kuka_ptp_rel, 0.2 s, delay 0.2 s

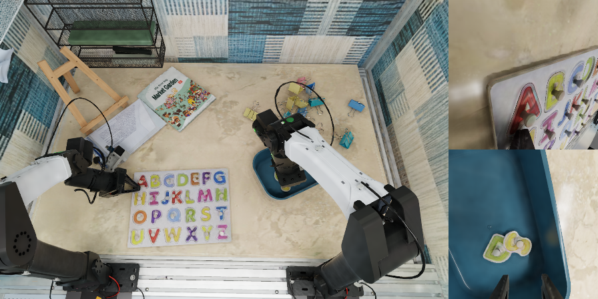R joints 26 101 77 -76 14 106, 266 -217 93, -6 -30 -95, -97 -19 12, 27. L joints 11 97 46 -45 39 9, 248 243 18, 3 -65 -76, 6 -76 65, 0. Camera 47 -41 791, 40 2 -92, 2 -100 -1

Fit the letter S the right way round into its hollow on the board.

R: PTP_REL {A1 -0.48, A2 0.84, A3 -2.67, A4 3.74, A5 0.00, A6 -0.40}
R: GRIP(19.1)
